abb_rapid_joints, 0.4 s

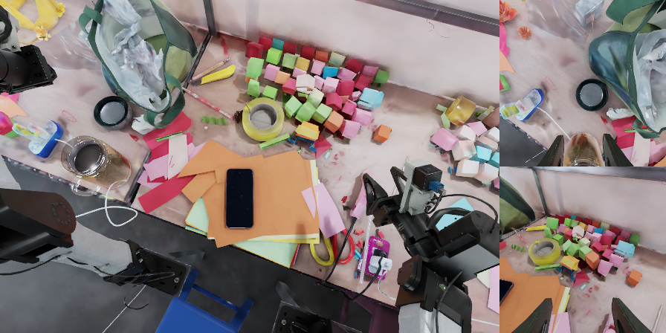R joints -15 68 46 -9 -44 -21, 358 -207 240, 78 51 -37, 54 -84 -3, 59. L joints 45 105 113 -70 5 8, 321 529 267, 40 27 -88, 58 -81 2, 37. Camera 144 1 768, 26 9 -96, 34 -94 0
T_ROB_R: MoveAbsJ [-15.4,68.2,46.4,-9.2,-44.4,-21.3], vmax, fine, tool0;
T_ROB_R: g_MoveTo 59.2;
T_ROB_L: MoveAbsJ [45.1,105.4,113.3,-69.7,5.1,7.6], vmax, fine, tool0;
T_ROB_L: g_MoveTo 36.9;

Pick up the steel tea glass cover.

T_ROB_R: MoveAbsJ [9.8,69.5,24.3,32.7,-40.9,7.3], vmax, fine, tool0;
T_ROB_R: g_MoveTo 60.1;
T_ROB_L: MoveAbsJ [45.7,106.1,114.2,-69.6,4.3,6.8], vmax, fine, tool0;
T_ROB_L: g_MoveTo 35.9;
